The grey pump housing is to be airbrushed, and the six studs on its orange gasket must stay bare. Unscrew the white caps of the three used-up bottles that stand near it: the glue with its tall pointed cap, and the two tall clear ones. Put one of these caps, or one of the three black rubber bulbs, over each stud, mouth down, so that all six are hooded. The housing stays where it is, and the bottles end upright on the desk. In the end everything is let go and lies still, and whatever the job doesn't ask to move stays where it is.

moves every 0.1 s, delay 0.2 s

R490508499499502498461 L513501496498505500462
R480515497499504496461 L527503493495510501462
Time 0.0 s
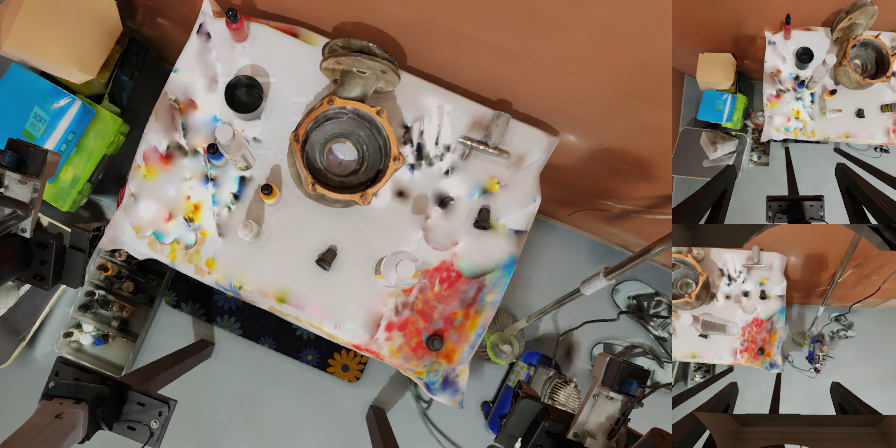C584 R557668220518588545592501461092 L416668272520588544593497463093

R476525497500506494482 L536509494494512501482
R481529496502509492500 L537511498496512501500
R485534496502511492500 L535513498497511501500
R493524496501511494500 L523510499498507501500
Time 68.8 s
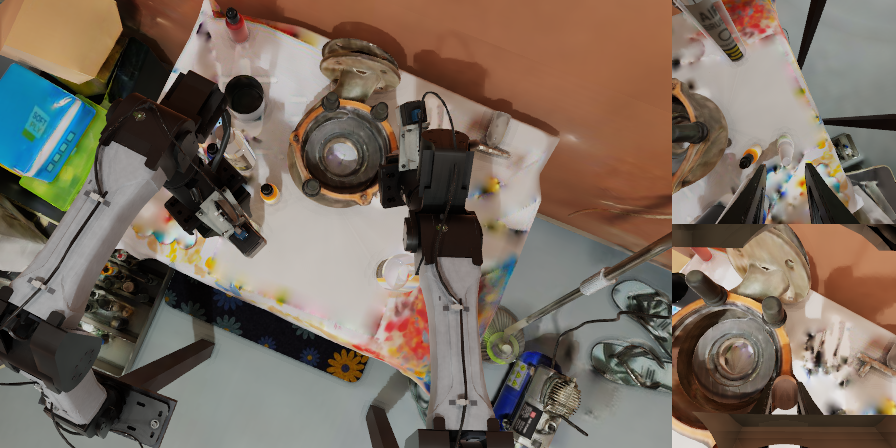C584 R517719301483579558598511513024 L461707272532587462426497432037

hold
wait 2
R502487497
R503474494
R505452491503500500510
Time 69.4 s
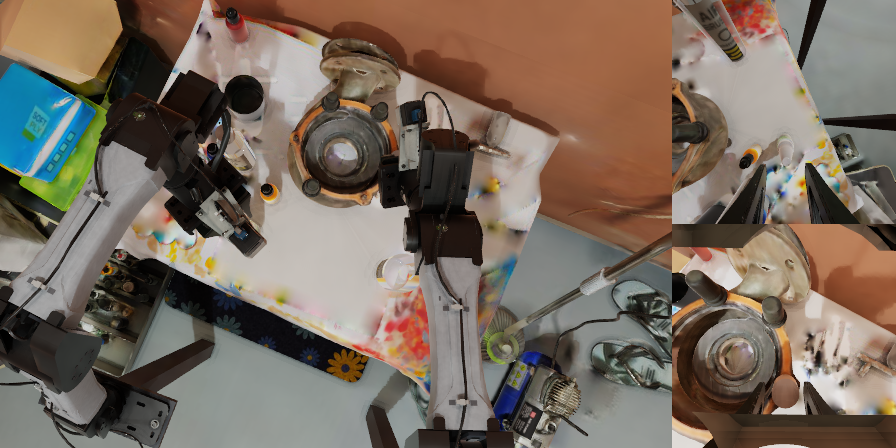C584 R517719300483580558598511513039 L461707272532587462426497432037

R505427493507501500510
R504410488511500501505
R504419495513500500500
R504418491514500501500
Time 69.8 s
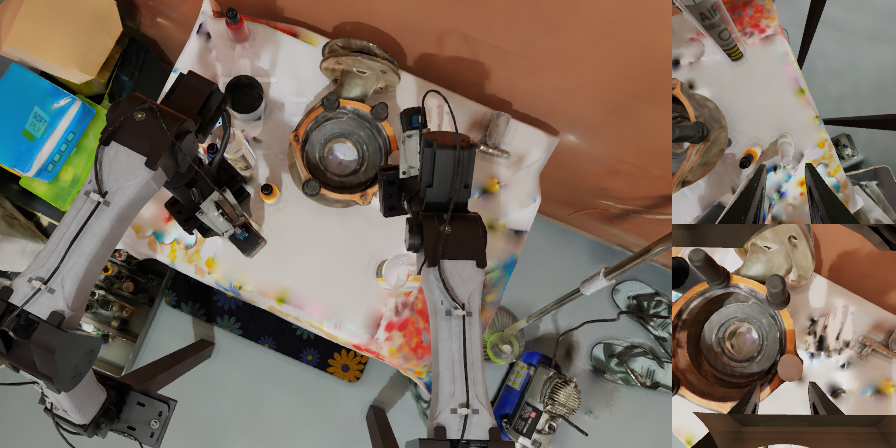C584 R517715295483584551598513512049 L461707272532587462426497432037

R499424481512499502500
R495422471511498502500
R486421463514496503500
R478426456516493504500
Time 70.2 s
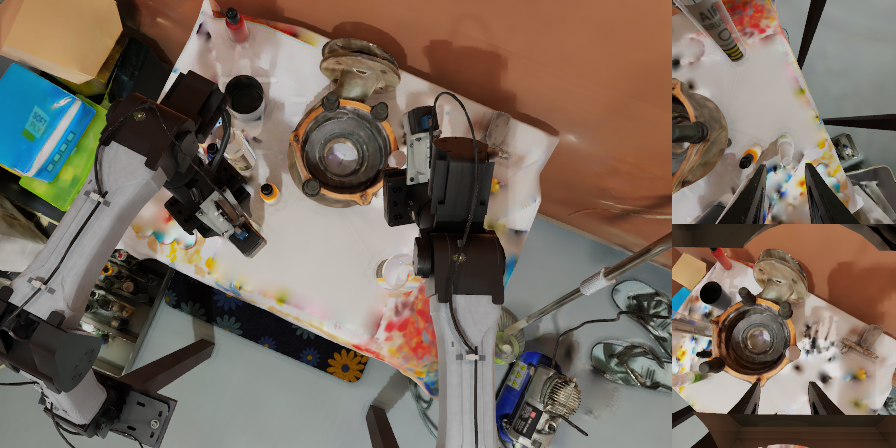C584 R517699292483581556598512513049 L461707272532587462426497432037

R473451453514492505500
R467475457511490505500
R465493460508489505500
R466507464507489505500
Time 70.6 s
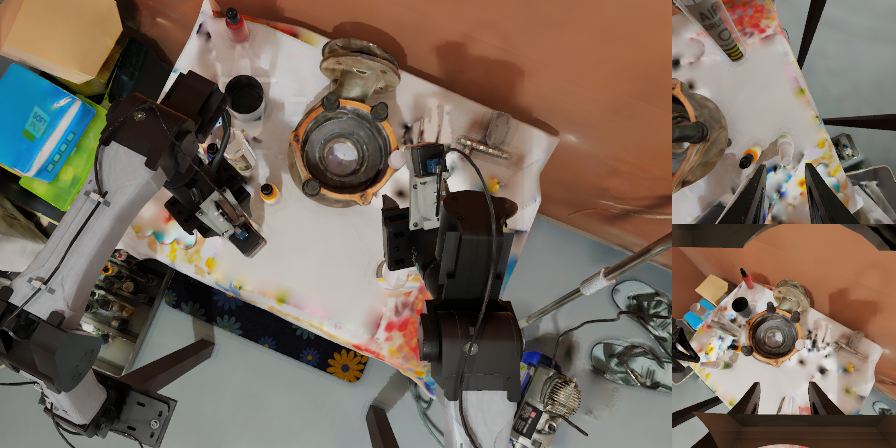C584 R513678278479571567598511518049 L461707272532587462426497432037

R467511467509489505500
R468513468509489505500
R469517471509489505500
R470520475509489505500
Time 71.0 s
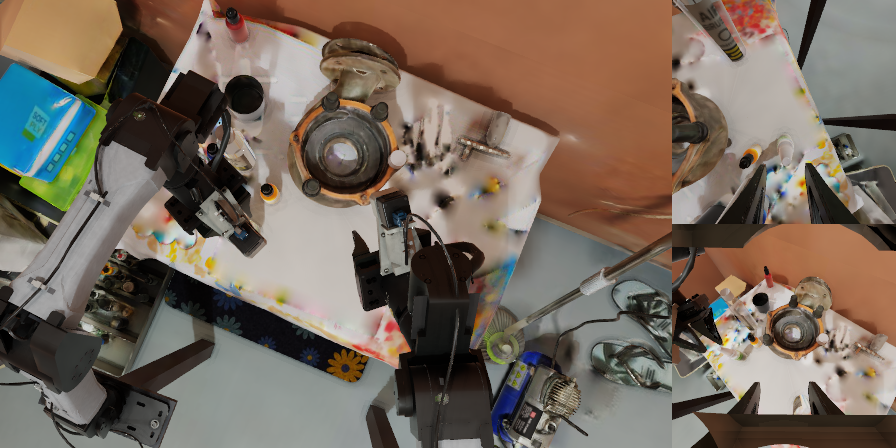C584 R504683269471565570595512528049 L461707272532587462426497432037

R470524476509489505500
R478514481506492504500
R479515483506492504500
R478515488510491506500
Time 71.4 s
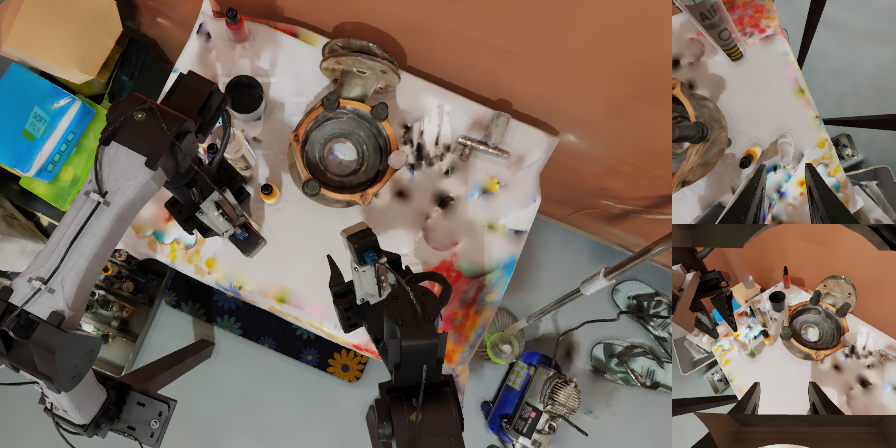C584 R495693262462557573592512538049 L461707272532587462426497432037

R474524485510489506500
R480519485505491504500
R479521488504491504500
R477524493508490505500
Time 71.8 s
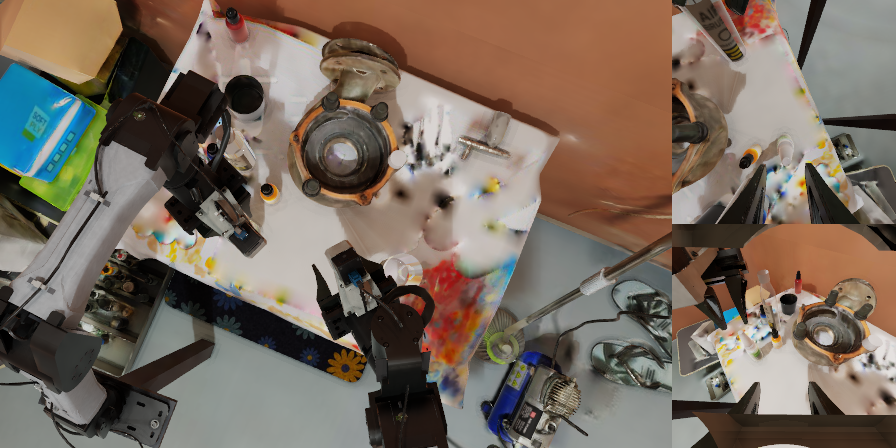C584 R490700260455548575588511545049 L461707272532587462426497432037

R473537491507489505500
R480533488501491503500
R481527491501492503500
R481518497506492504500
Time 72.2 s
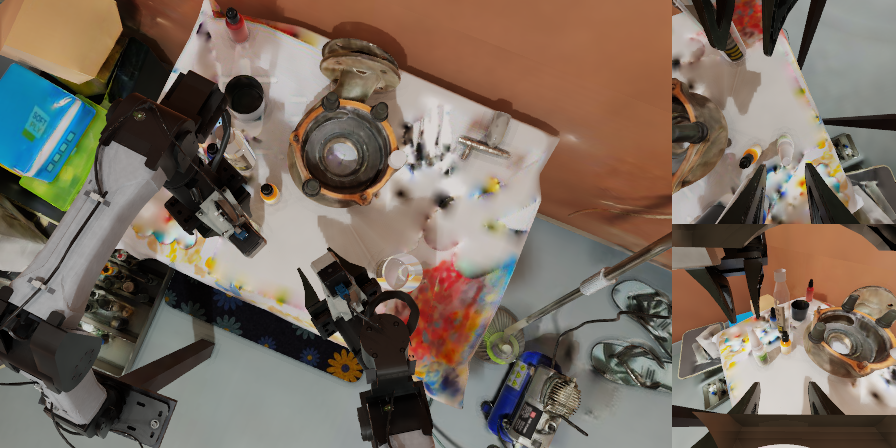C584 R484708259448538576584510553049 L461707272532587462426497432037

R478525497507490505500
R478533494504490504500
R477532496504490504500
R478526498504490503500
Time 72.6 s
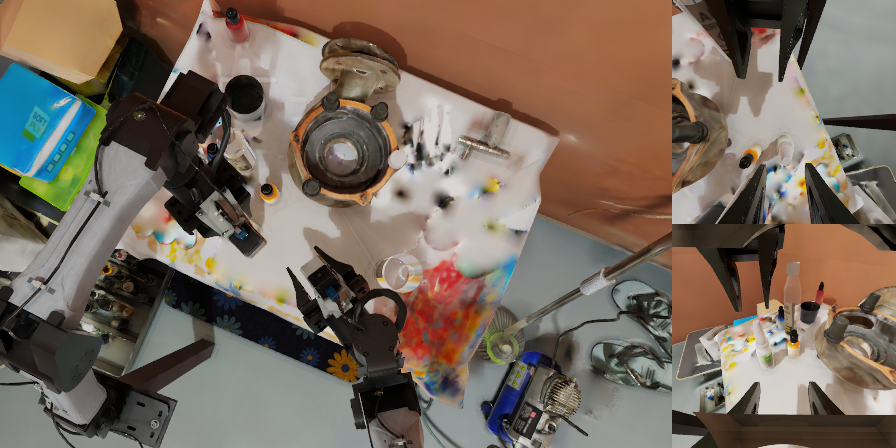C584 R480714261443530577581507558049 L461707272532587462426497432037

R480522499504491503500
R482514500504492503500
R484506501504493503500
R485499504505494503500
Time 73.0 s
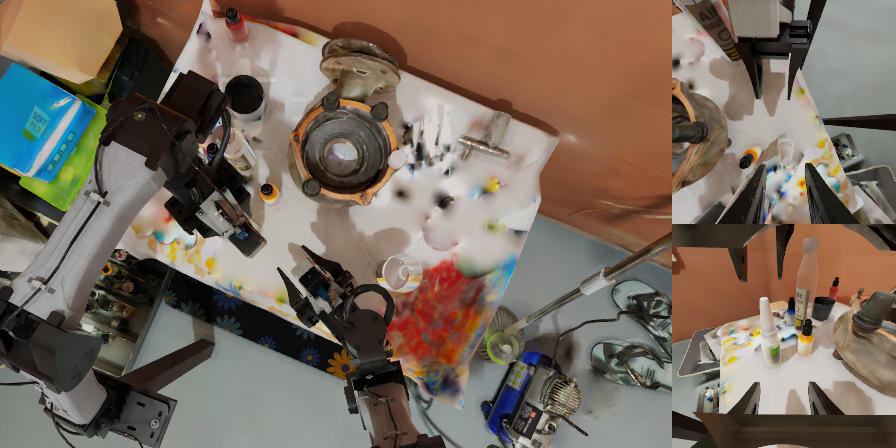C584 R475725261437524574577506564049 L461707272532587461426497432037

R486496505506495503500
R487497504505495502500
R488499504504495502500
R488498504505495502500
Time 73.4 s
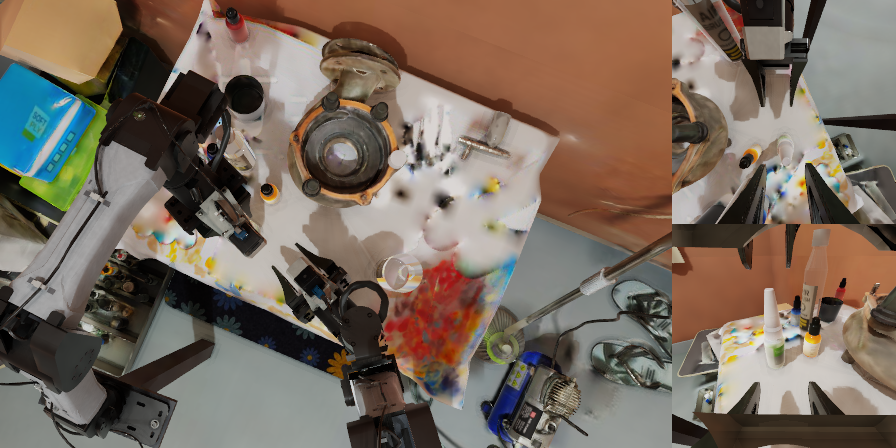C584 R472729262434520572574505567049 L461707272532587461426497432037

R487498504505495502500
R489497502504495502500
R490494501503496502500
R492492500503496501500
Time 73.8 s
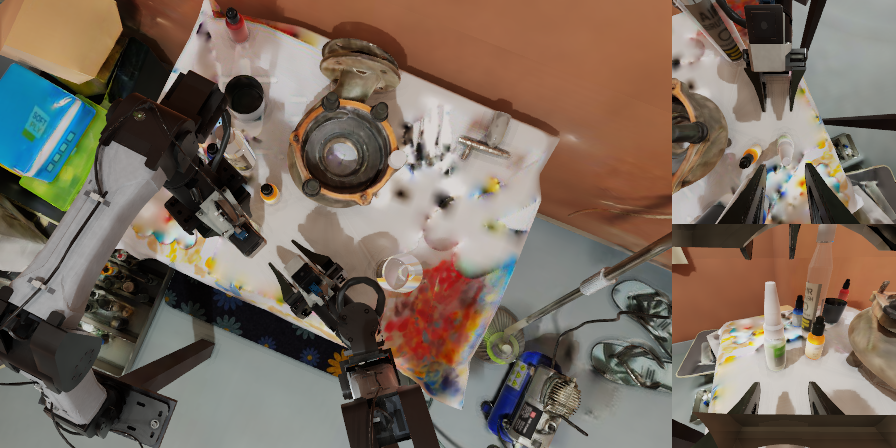C584 R471731263432518571573504568049 L461707272532587461426497432037

R493491500503497501500
R493491500503497501500
R493491501503497501500
R494492501502497501500
R496494500
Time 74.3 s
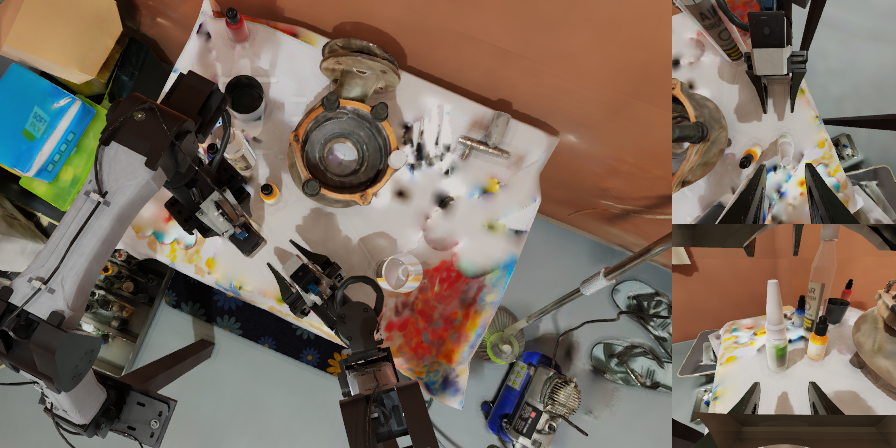C584 R470731263431517570572504569049 L461707272532587461426497432037

R498496500
R499496500
R500497500
R500497501
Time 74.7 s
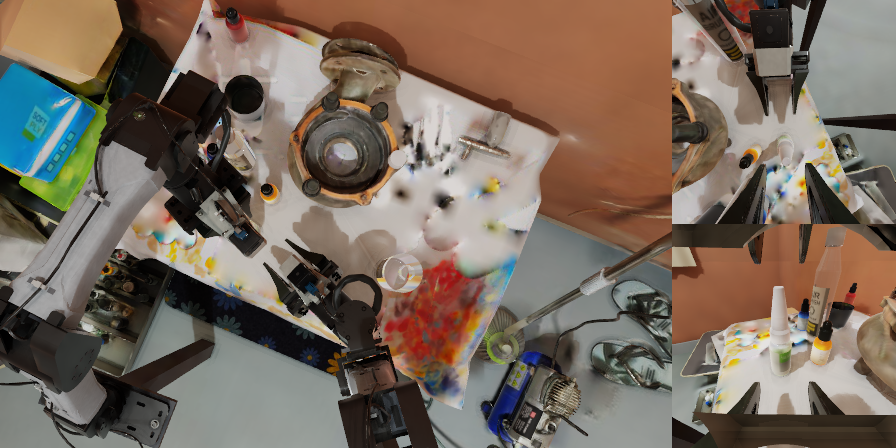C584 R469730263430516569570504571049 L461707272532587461426497432037

R500497501
R500497501
R500497501
R500497501
R500497500
R500498500
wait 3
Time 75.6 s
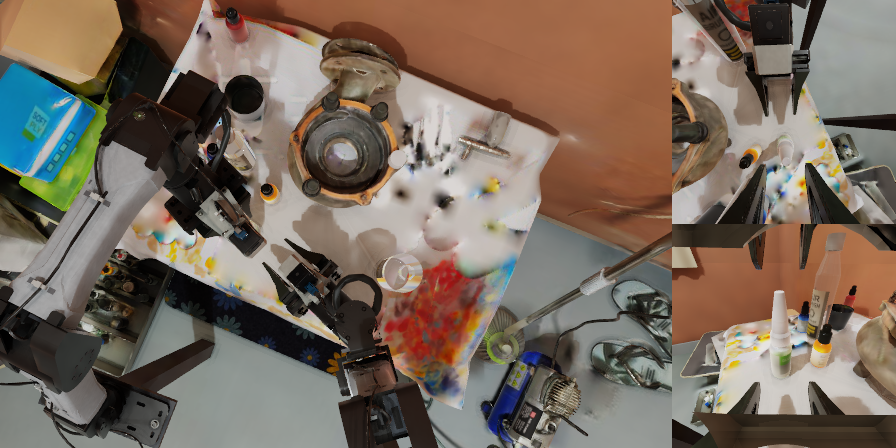C584 R469729264429515569570504571049 L461707272532587461426497432037

R492505504503500503500 L500508500
R483510509505500505500 L500516500
R479516514503501505500 L499522499
R482525514497502504500 L498522497
R488518516497503502500 L498520497
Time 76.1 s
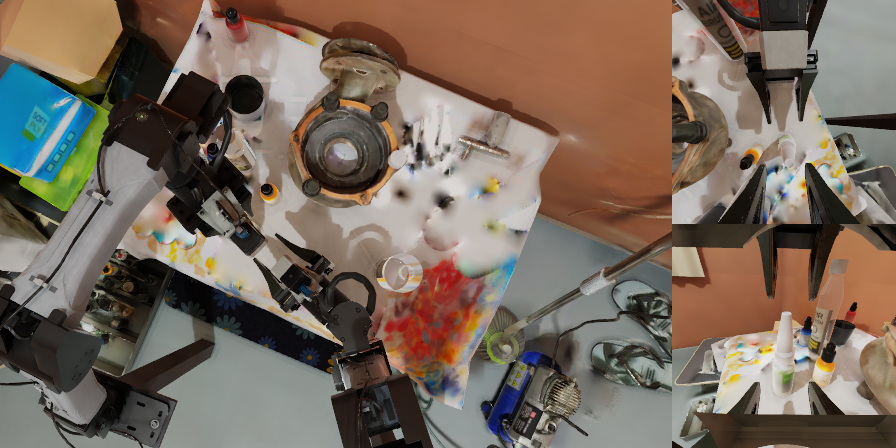C584 R464727265427507568568500573049 L461709273532587462426498432037

R491513516498504501500 L498518497
R494514513497504500500 L498515497
R496519509495504500500 L498512497
R500521506495503499500 L498510497
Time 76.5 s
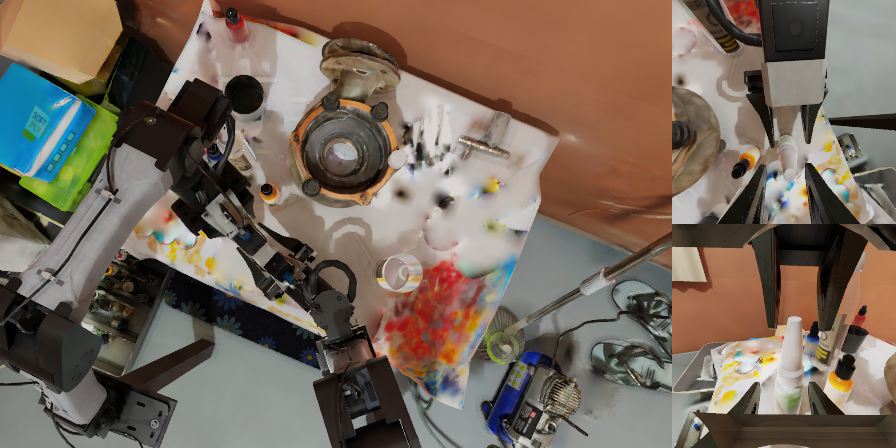C584 R458727270426503568568501574049 L461715273532587462426498432037

R503520504495503499500 L498508497
R504520503495503499500 L498507497
R504519502495503499500 L499506498
R504519502495503499495 L499506498499500501495
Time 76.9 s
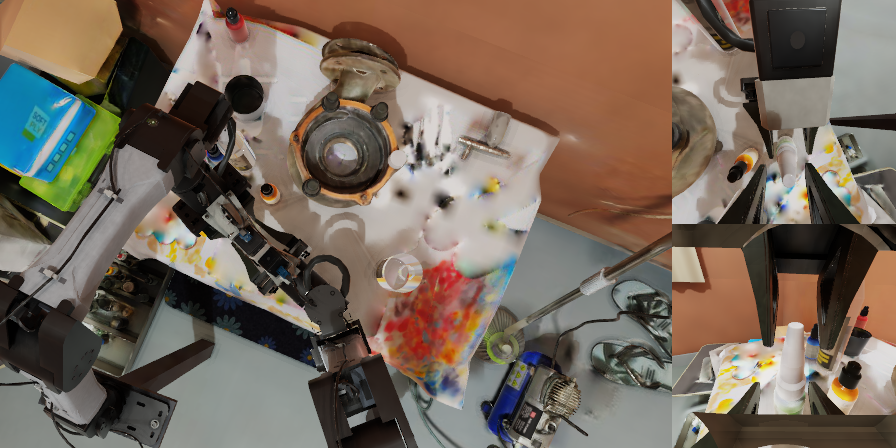C584 R456727272427503568568501573049 L461716273532587462426497432037

R504519502496503499495 L499505498499500501495
R503516501497502499490 L499505498499500501490
R502509501498501500490 L499505498499500501490
R501502501499501500490 L499504499499500500490
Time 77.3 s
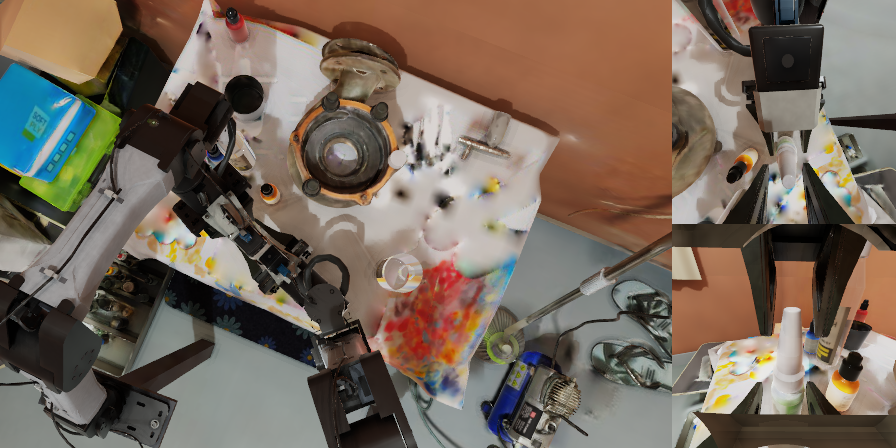C584 R457730272428505569569502572044 L461717273532587462426497432033

R500499501500501500490 L499502499499500500490
R500499500500500500490 L500501500500500500490
R500499500500500500490 L500500500500500500492
R500499500500500500495 L500500499500500500492
